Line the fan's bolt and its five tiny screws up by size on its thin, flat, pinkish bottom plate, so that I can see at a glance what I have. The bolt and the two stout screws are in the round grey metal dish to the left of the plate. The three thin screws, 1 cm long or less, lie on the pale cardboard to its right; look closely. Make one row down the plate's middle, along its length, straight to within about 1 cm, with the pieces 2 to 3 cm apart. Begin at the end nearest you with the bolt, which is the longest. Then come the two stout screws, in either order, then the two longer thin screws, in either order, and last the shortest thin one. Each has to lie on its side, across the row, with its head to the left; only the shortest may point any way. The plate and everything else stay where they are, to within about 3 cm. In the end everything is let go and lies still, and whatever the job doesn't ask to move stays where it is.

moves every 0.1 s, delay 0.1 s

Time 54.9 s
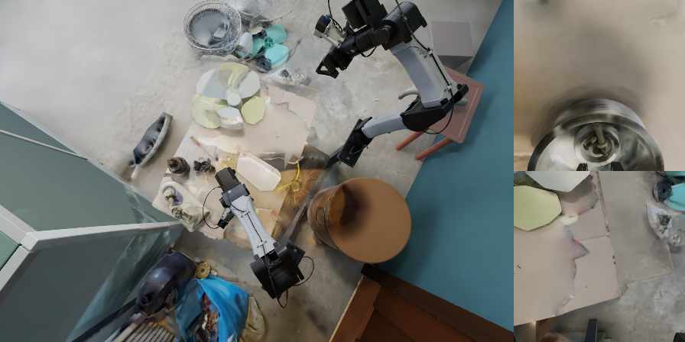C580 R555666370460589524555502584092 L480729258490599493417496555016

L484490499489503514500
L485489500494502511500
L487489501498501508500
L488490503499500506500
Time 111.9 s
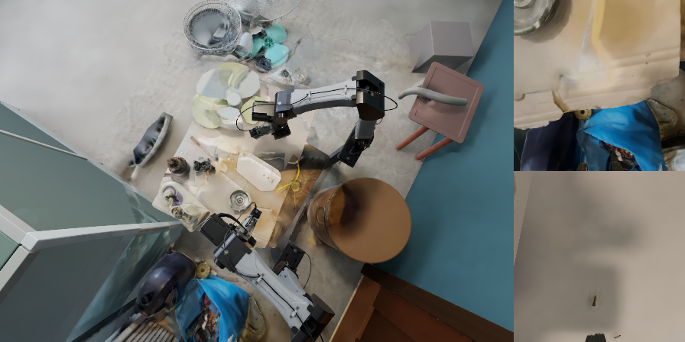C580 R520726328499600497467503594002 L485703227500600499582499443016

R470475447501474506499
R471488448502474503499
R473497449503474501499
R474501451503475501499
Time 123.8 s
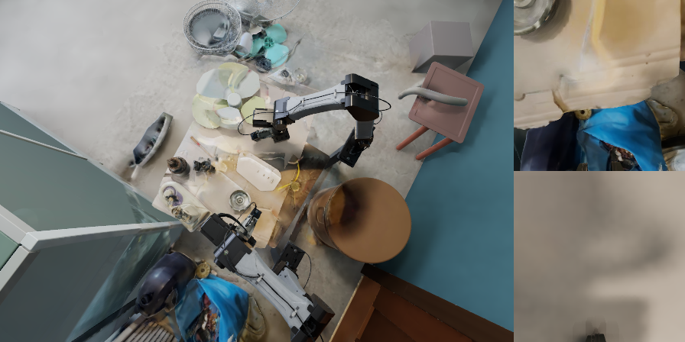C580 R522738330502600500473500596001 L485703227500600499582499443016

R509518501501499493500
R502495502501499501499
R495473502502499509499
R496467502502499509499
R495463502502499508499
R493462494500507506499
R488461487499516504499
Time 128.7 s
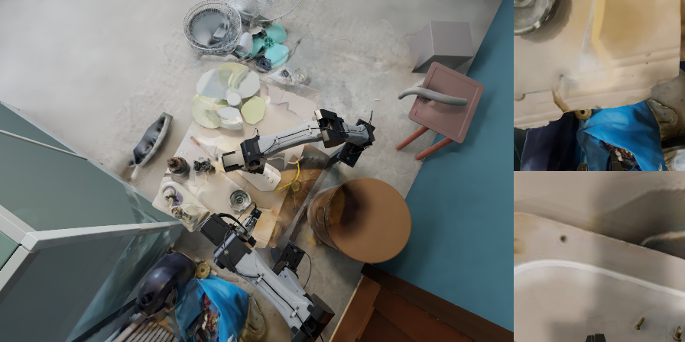C580 R494733294498600499597502474002 L485703227500600499582499443016

R507509497498500495499
R508512498498500494499
R507512497498500495499
R506512498498501495499
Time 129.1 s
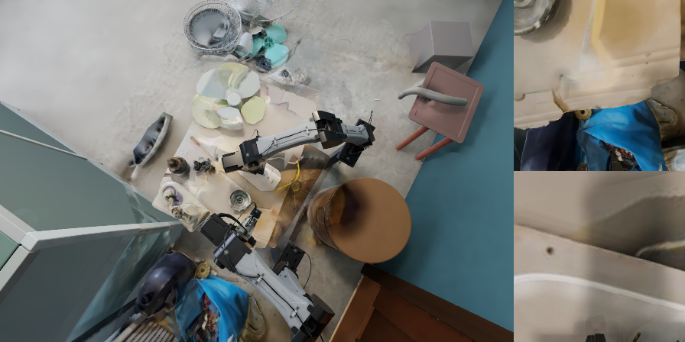C580 R495737295501600500597499474002 L485703227500600499582499443016

R506511498498501495499
R506514498499501495499
R507518498499500494499
R508521499499500493499
R510525499499500492499
R509525499499500492499
R510525499499500492499
R510525499499500492499
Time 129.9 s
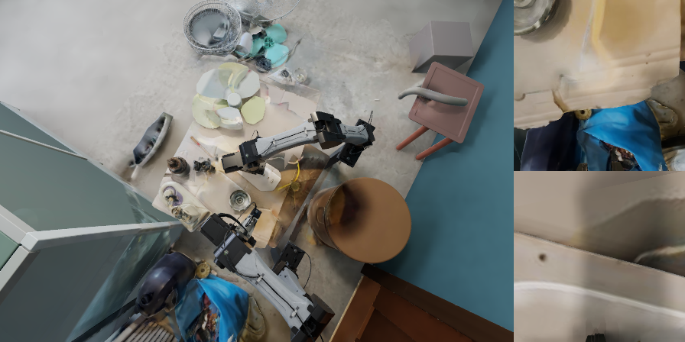C580 R495738295502600500597498474002 L485703227500600499582499443016

R510525499499500492499
R509525499499500492499
R510525499499500492499
R509525499499500492499
R510525499499500492499
R510525499499500493516
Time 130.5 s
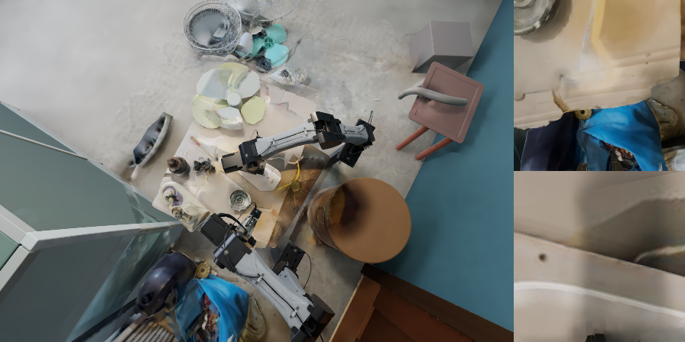C580 R495738295503600500597497474002 L485703227500600499582499443016

R510525499499500493516
R510525500500500493511
R505525501500501494500
R505525501500501495500
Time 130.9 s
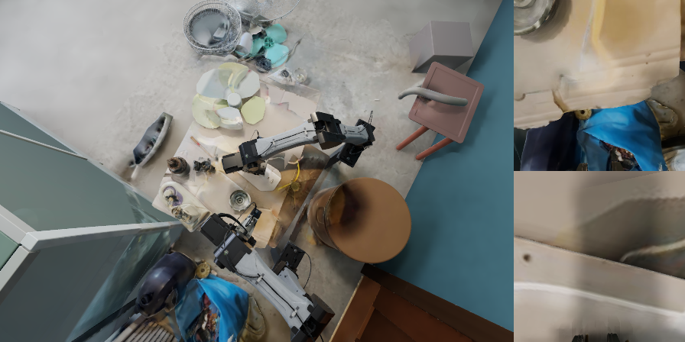C580 R497737294505600500596495474016 L485703227500600499582499443016

R505525501500501495500
R499496499498501502500
R492466498496501509500
R493459498496500509500
R493453498496499509500
R501445508497495510506
R509440519498491511506
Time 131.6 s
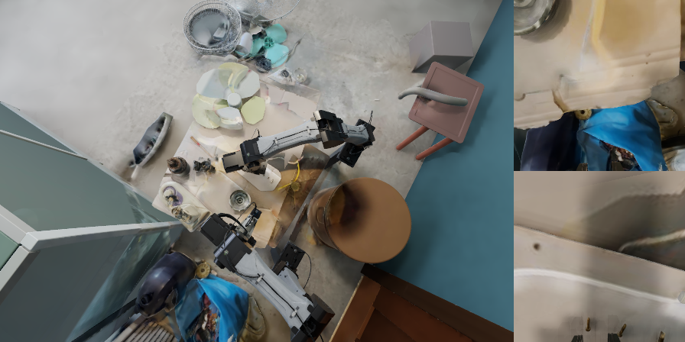C580 R497734294503600499597497475017 L485703227500600499582499443016

R521442535500478512500
R528451549503468513500
R532468559506460511500
R536480561508456508500
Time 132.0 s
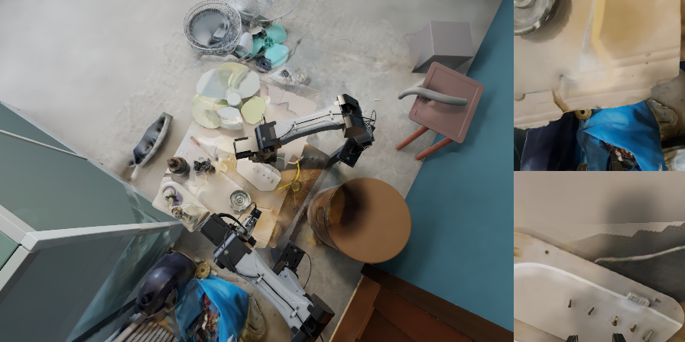C580 R505721304495600498600505494022 L485703227500600499582499443016

R537488560508453506500
R537490559508451505500
R535494555507451504500
R533499552507452502500
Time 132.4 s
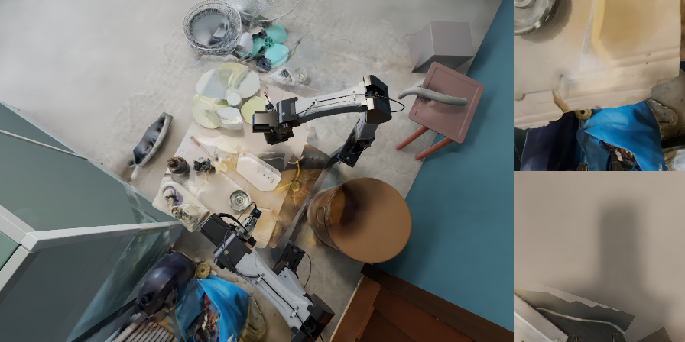C580 R519721323493600501594507534022 L485703227500600499582499443016

R527508543505457501500
R522515535503462499500
R512517521502472500500
R503517510501481502500
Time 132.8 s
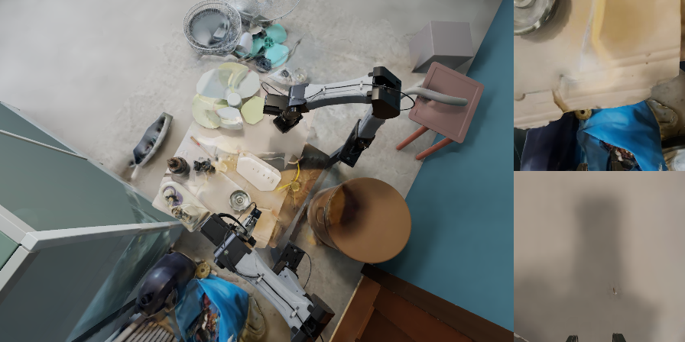C580 R529727337496600501575503566022 L485703227500600499582499443016

R499513503500489502500
R500510502499494501500
R500505502499497501500
R499501503
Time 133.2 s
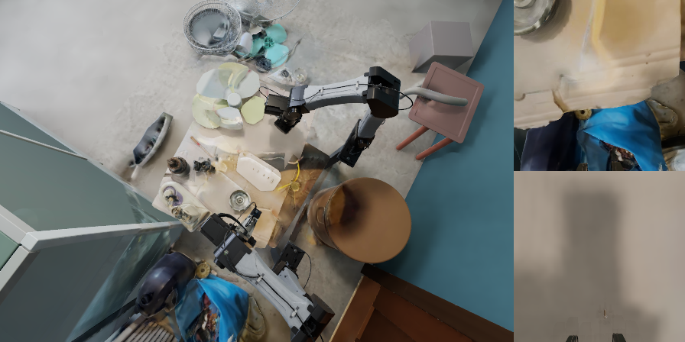C580 R529732338495600501567503574022 L485703227500600499582499443016

R499499503
R499498503
R499498502
R499498502
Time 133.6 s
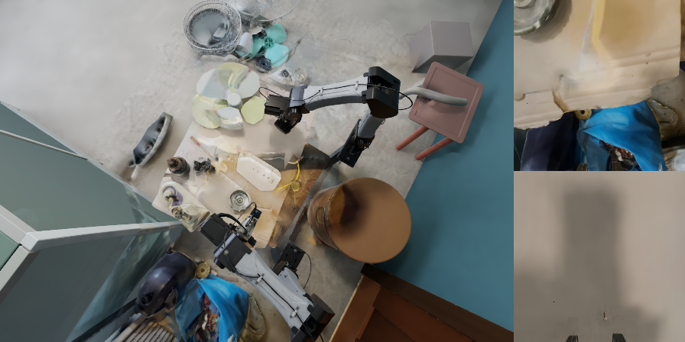C580 R529732338495600501566503575022 L485703227500600499582499443016

R499498502
R499498503
R499498503
R499498502
R499498501
R499498501
hold
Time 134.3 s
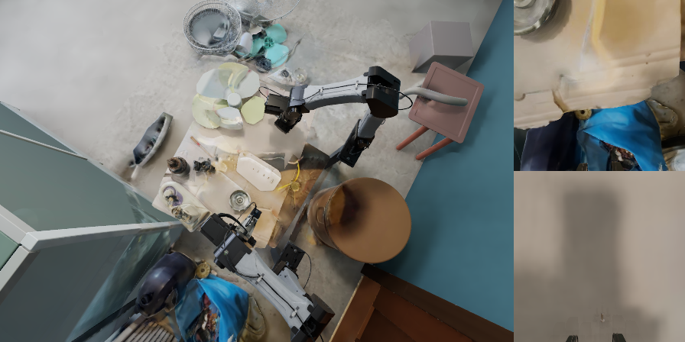C580 R529732338495600501566503575022 L485703227500600499582499443016

R499498500
R499498500
R499498499
R499498499
R499497499
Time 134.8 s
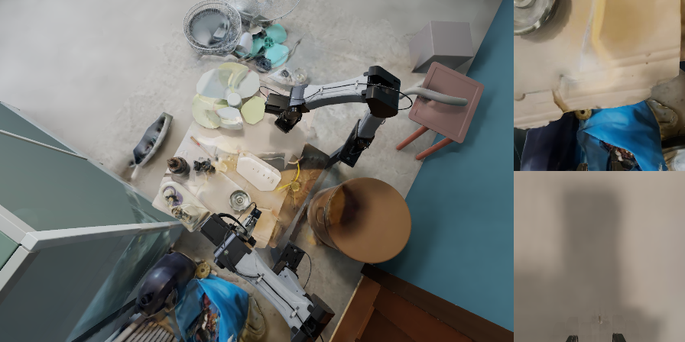C580 R529733338494600501566503575022 L485703227500600499582499443016

R499497499
R499497499
R499497499
R499497500
R499497500
R499497500
R499497500
R500502500500499499500
R501506499500499498500
R503510499499499496500
R504514499499500494500
R505518499499500493500
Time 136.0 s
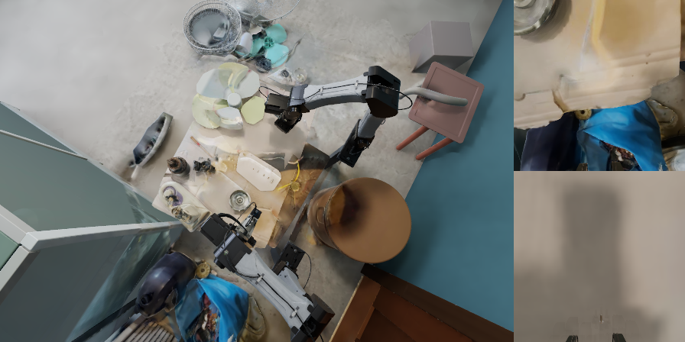C580 R529733338495600501565503576022 L485703227500600499582499443016

R506520499499500493500
R506518499499500493500
R506519499499500493500
R507519499499500493500
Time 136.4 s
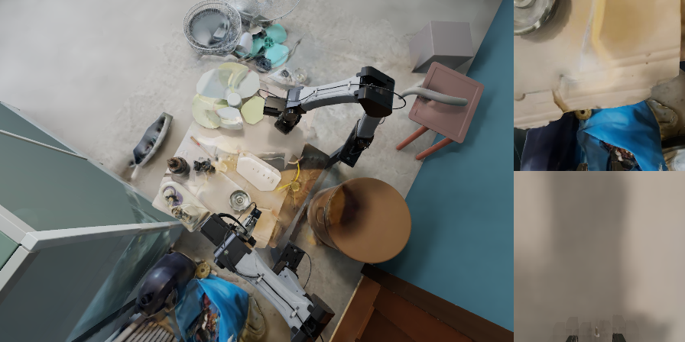C580 R531737338500600499566500576022 L485703227500600499582499443016

R507519498499500493500
R506516499499500494500
R506516499499500494500
R506516499499500494500
R506516499499500494500
R506516499499500494500
R506516499499500494500
R506516499499500494500
R506516499499500494500
R506516499499500494479
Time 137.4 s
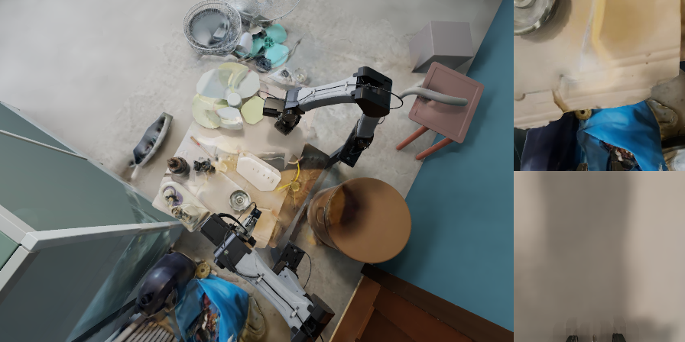C580 R531738338502600499565500576022 L485703227500600499582499443016

R506516499499500494479
R507516499499500493494
R507516499499500493500
R507516499499500494500
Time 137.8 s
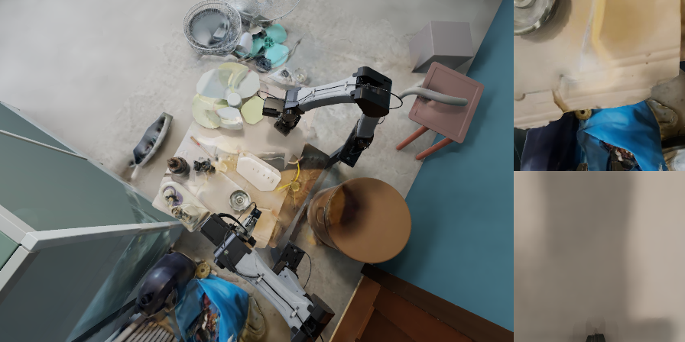C580 R531738338502600498566500576001 L485703227500600499582499443016

R507516499499500494500
R500495501501500502500
R493475502503500509500
R494469502503500509500
R494465502502500509500
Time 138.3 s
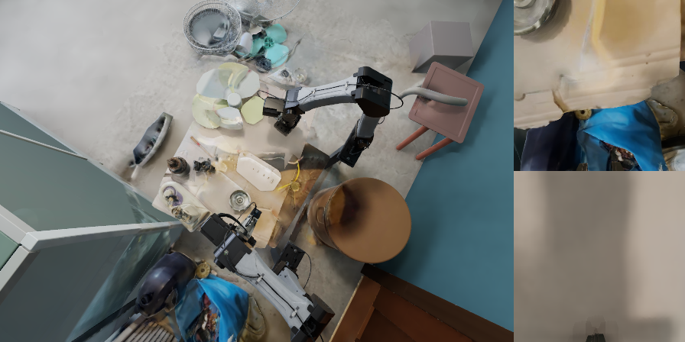C580 R531737338500600499565501576001 L485703227500600499582499443016

R489464493502495506500
R483462485502489504500
R465459474503473507500
R454461464504459508500
